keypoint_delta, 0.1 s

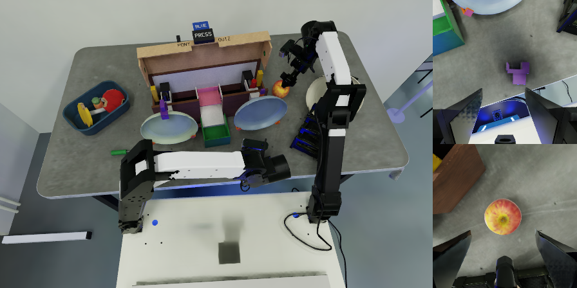R 281 708 667, -20 97 16, 63 0 77, 84. L 109 726 301, 11 86 50, 98 0 -21, 59. Camera 819, -1 88 47, 100 1 0

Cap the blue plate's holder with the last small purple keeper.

R500500500497500497503500503 L512514497504499501496498505
